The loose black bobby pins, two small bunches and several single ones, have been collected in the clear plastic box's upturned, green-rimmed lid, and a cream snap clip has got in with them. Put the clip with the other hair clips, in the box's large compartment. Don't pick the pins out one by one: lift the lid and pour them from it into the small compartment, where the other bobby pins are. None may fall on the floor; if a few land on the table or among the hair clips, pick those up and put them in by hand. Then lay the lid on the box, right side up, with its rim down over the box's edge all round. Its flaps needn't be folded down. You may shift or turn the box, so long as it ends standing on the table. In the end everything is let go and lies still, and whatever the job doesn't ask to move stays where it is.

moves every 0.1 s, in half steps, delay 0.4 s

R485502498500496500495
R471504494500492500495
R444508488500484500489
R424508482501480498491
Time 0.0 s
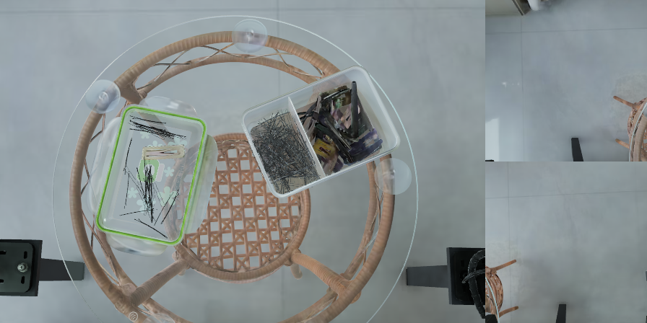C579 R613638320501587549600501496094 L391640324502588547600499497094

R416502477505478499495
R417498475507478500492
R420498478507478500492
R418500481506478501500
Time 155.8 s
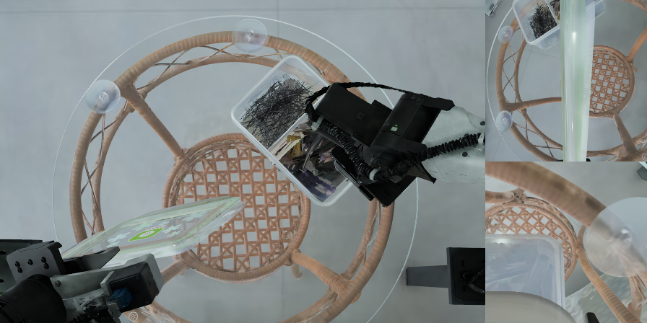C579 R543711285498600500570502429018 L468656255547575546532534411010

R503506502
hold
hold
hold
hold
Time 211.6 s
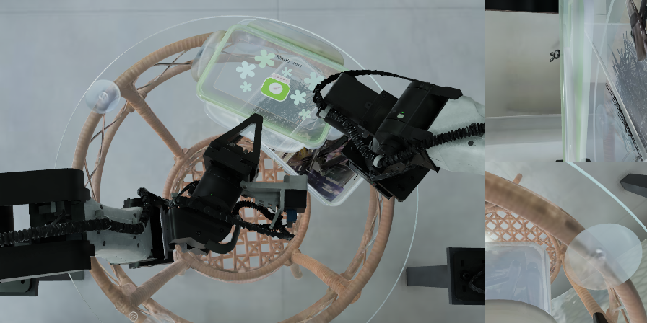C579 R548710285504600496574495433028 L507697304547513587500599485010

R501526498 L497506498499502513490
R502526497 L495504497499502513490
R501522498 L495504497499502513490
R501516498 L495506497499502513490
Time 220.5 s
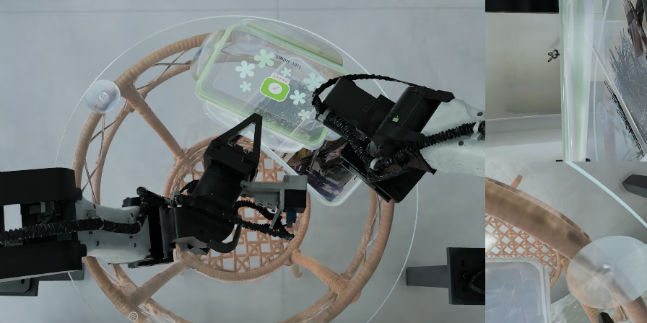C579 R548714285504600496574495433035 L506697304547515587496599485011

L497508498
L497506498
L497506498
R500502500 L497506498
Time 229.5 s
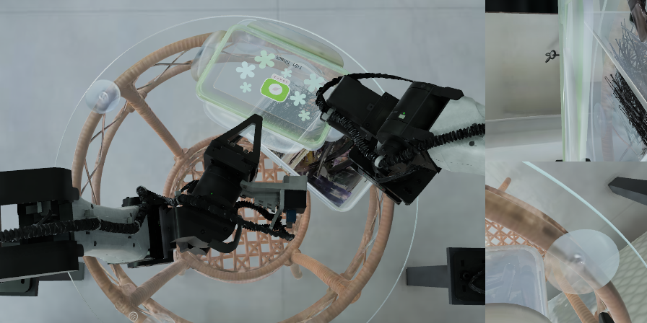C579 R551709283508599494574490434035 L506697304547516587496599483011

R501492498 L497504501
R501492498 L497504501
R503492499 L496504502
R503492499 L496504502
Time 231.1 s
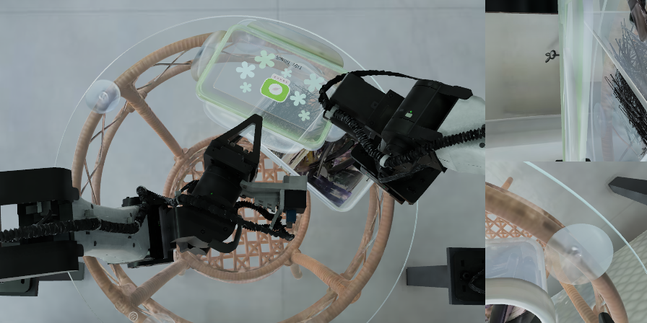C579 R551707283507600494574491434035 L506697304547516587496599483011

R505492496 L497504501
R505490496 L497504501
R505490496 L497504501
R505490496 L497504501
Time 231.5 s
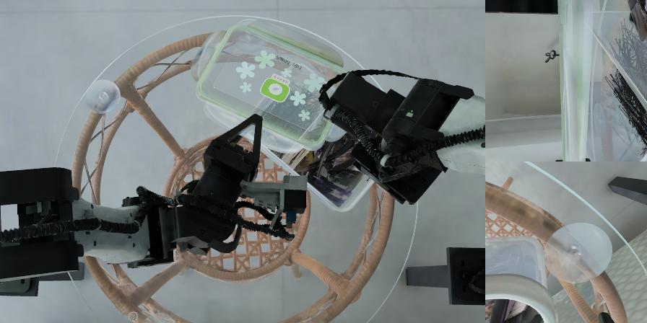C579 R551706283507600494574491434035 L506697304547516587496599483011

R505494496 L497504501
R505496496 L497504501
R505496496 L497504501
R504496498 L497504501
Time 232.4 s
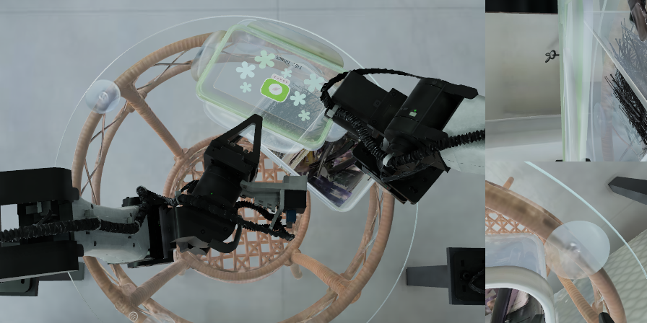C579 R551705283507600494574491434035 L506697304547516587496599483011

R504500498 L496504502
R502500497 L497504501
L497504501
L497504501
L497504501
L497504501
L497504501
R501498498 L497504501
L497504501
R501496498 L497504501
R500496500 L496504502
R499494502 L497504501
R499494502 L497504501
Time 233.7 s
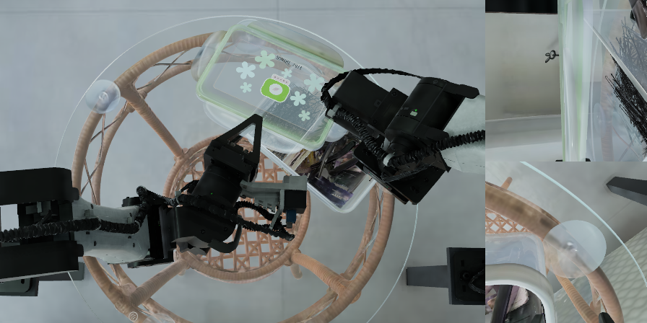C579 R552704283508600494574490434035 L506697304547517587496599483011

R497494501 L497504501
R497494501 L497504501
R497494501 L497504501
R496494502 L497504501
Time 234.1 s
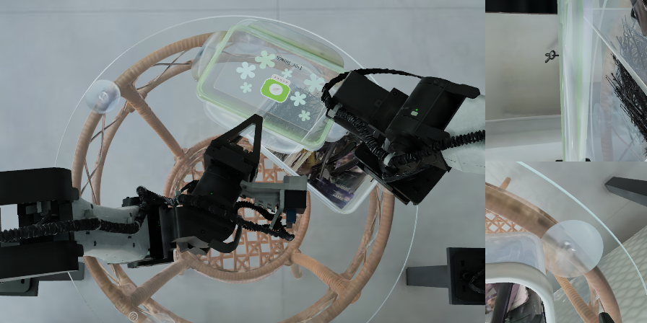C579 R552704283508599494574490434035 L506697304547517587496598483011

R496494502 L497504501
R496494502 L497504501
R496494502 L497504501
R496492502 L497504501
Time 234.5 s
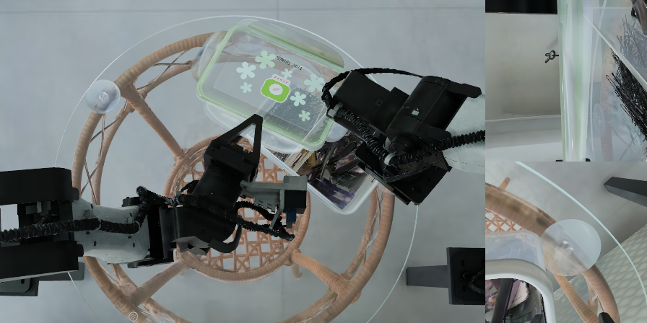C579 R552703283509599493574489434035 L506697304547517587496598483011

R496492502 L497504501
R495494504 L497504501
R495494504
R495494504 L497504501
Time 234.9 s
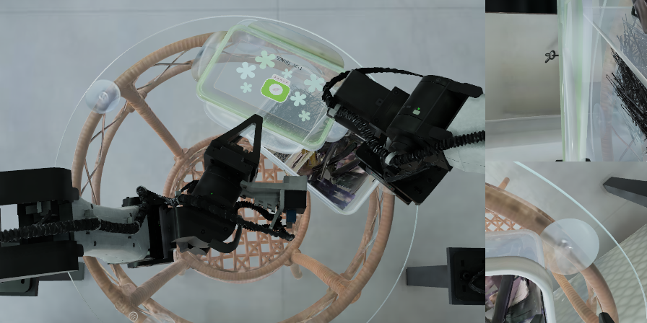C579 R552703282509599493574489434035 L506697304547517587496598483011

R495494504
R491494506 L497504501
R491492506 L497504501
R491492506
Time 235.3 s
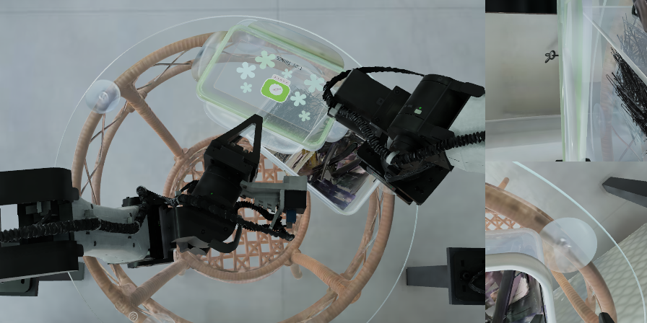C579 R553702282509599493574488434035 L506697304547517587496598483011

R491490506
R491490506
R490490505503502507500
R489490507503502507500
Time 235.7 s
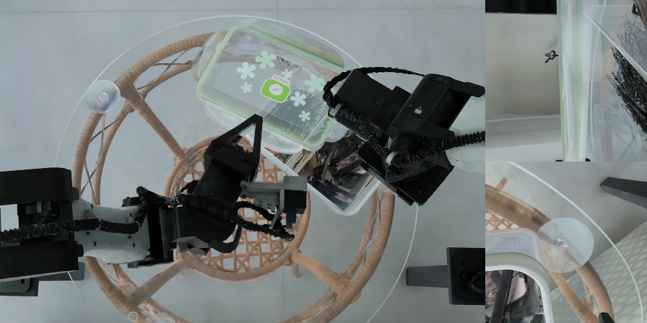C579 R553702282510599492574488434035 L506697304547517587496598483011

R489490507503502507500
R489490510504502505500 L497504501
R489490510504502505500
R489488510504502505500
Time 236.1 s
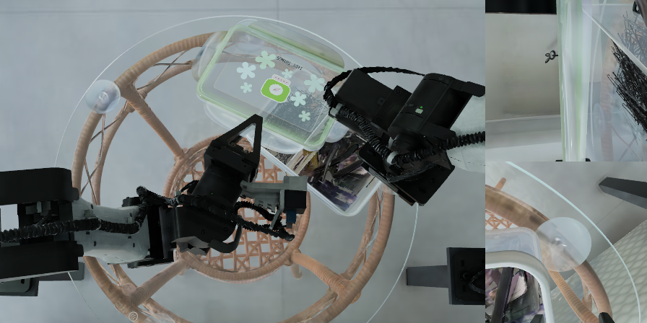C579 R553701282510599492574487434035 L506697304547517587496599483011

R488490509504502505500
R490484508503502507500
R491480506505502508500
R496472502505502508500
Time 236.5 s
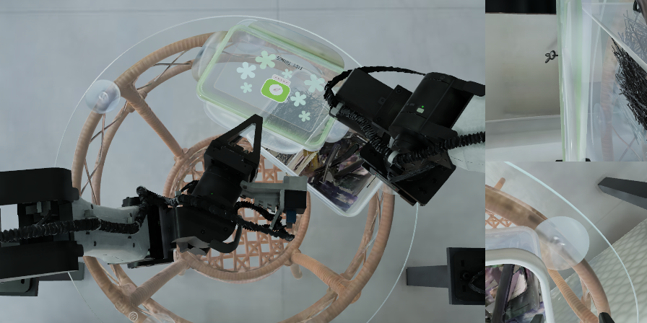C579 R553700282510599492574487434035 L506697304547517587496599483011

R497468501506502506500
R487468511508502510500 L497504501
R476472516509502512500
R471482520511502513500
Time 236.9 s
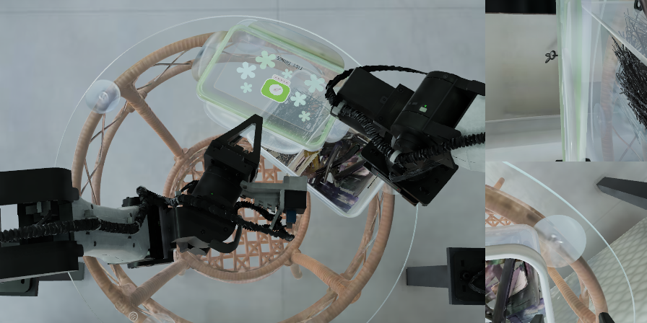C579 R555699281511599491574486434035 L506697304547517587496599483011

R470490522511502513500
R468496523511502513500
R466498526511502516500
R463498527511500516500
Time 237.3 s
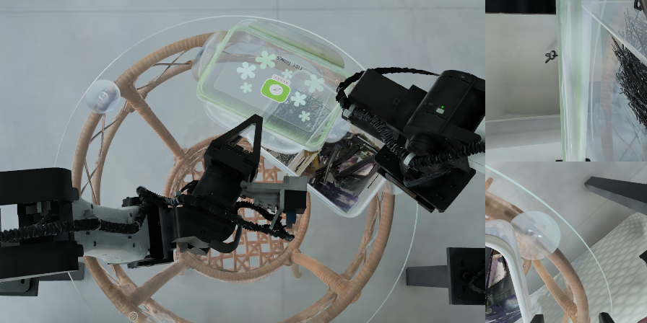C579 R558694278514598489573482434035 L506697304547517587496599483011

R463498527511500516500
R463500527511500516500
R467502524511500513500
R473504521509500512500
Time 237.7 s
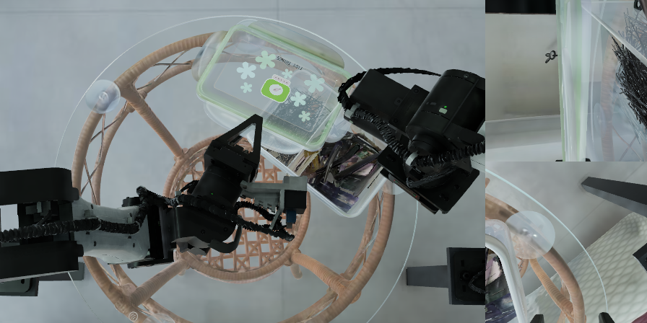C579 R558693278514598488573481434035 L506697304547517587496599483011

R478504517508502510500
R484504511506500506500
R491502506
hold
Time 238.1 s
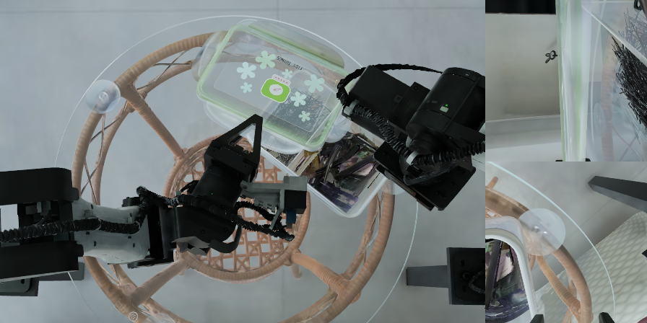C579 R556693279511599490574485434035 L506697304547517587496599483011

hold
hold
hold
R507490500504502493492
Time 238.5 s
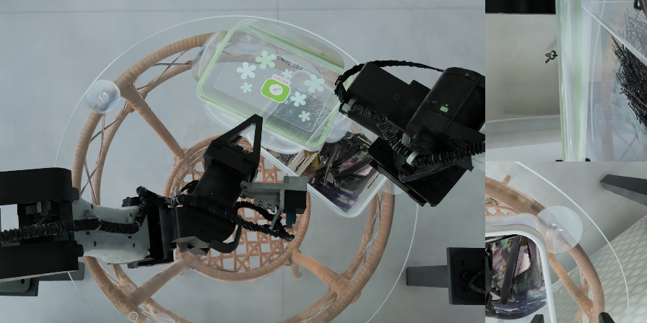C579 R554693281507600493574490433035 L506697304547517587496599484011

R512480500510504487492
R497454498518500485486
R489436496525496485490
R474430493525490489492
R470436491523490493500
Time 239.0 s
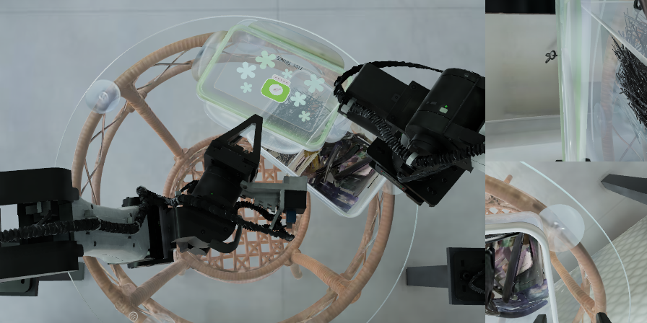C579 R553692281507600495574491433030 L506697304547517587496599484011

R491464495513494489500
R512488500507500485500
R526508504501502482500
R526512504500502484500
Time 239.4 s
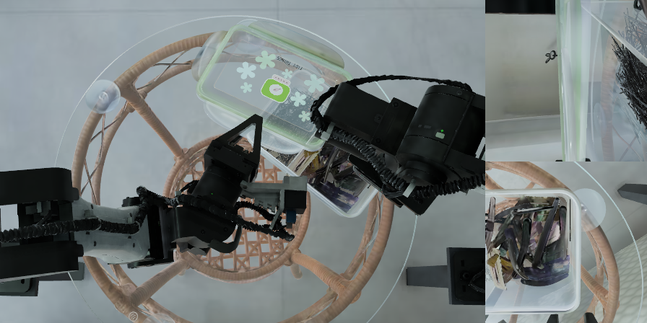C579 R544682280504600508577502437016 L506697304547517587496599484011

R523510505499502486500
R521510503499502486500
R520510502498502487500
R513506501501500491500
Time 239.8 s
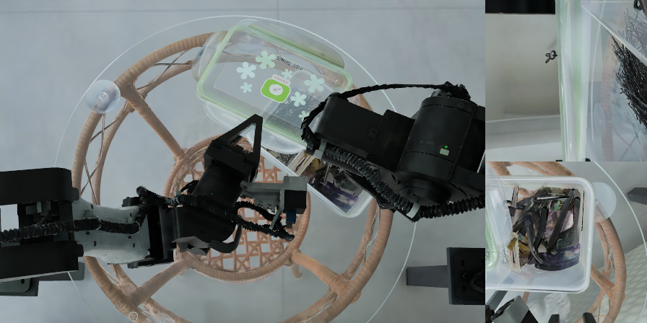C579 R542678279503599512579505439015 L506697304547517587496599484011

R509502501
R504502500
hold
hold
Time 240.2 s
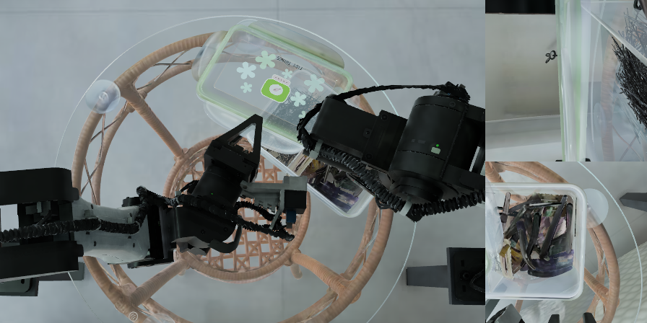C579 R544679279508599512579501438015 L506697304547517587496599484011

hold
R501518503495500504500 L498492499
R500532507492498509500 L498482499
R505554510487496513508 L497468501
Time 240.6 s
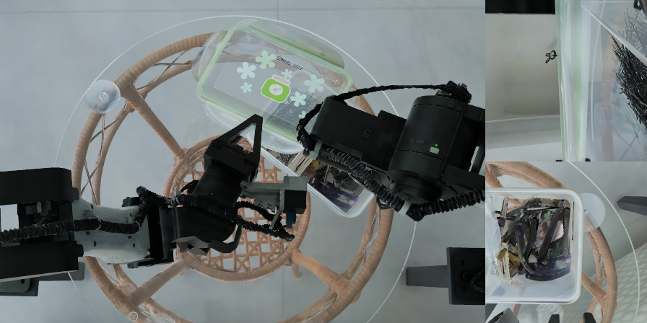C579 R544679280509599513579501438015 L506697304547517587496599484011

R501564514485494521508 L497458501
R496564514486492527509 L500452500
R491558515489492531505 L502448501501500494490
R483548513491492530500 L503454502502500489490
R477542512495492527500 L506458501501500487490
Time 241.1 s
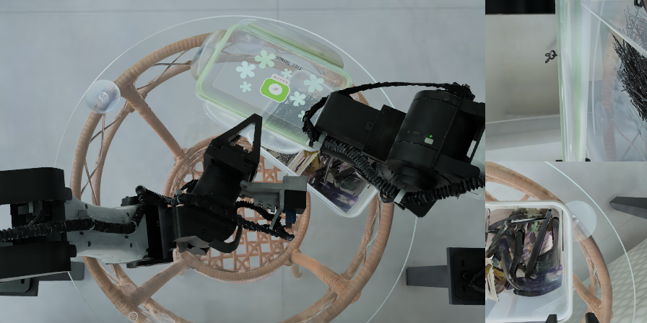C579 R549685281513599508577495436021 L506696304547518587492598484011

R472522509499492525500 L507462500500500484490
R470522507501492522500 L509462501501500482490
R471522506502492520500 L509464501501500482490
R476520504501494517500 L509464501501500482490
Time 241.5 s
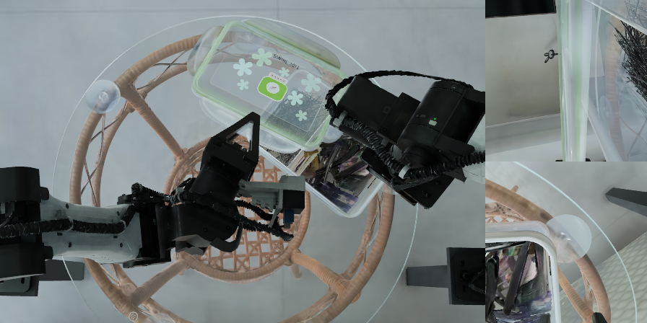C579 R553696282509600500576493435027 L505694303546520586487598484011

R476520504500494516500 L509464501501500482490
R476518504501494514500 L509464501501500482490
R479520504499494513500 L506468501500500484490
R482520503500494512500 L507470500499500483490
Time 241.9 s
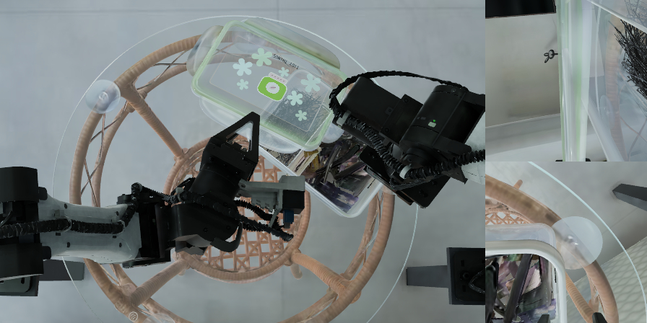C579 R552700283506600500577496436027 L505694303546521586486598484011

R483522501498494511500 L507472500499500483490
R483522501498494511500 L507474500499500483490
R486524501497494510500 L506476501500500484490
R484518500497494510500 L506476501500500484490
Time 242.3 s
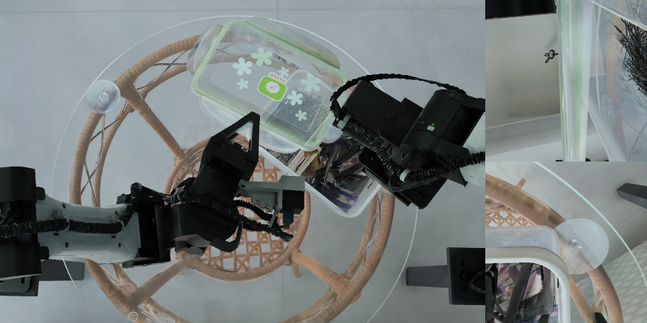C579 R552703283504600501577498436027 L505693303546521586485598485011

R483512501498496511500 L507478500500500484490
R483508501498496511500 L506480501499500486490
R484508500498496511500 L504484500500498488490
R484506500497496510500 L504490500500498493490
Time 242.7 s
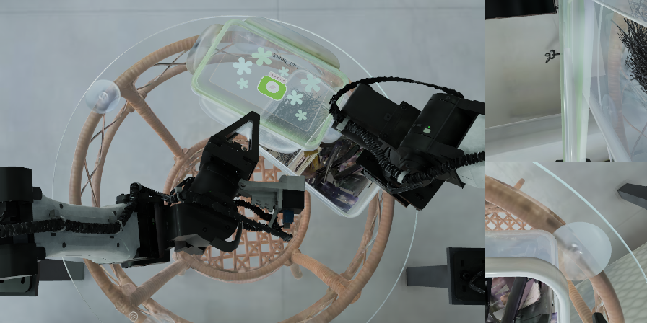C579 R552705283504600501577497437027 L505693303546520586486598485010

R484506500497496510500 L502496501
R488504500498496508500
R491504499499496506500
R496502500
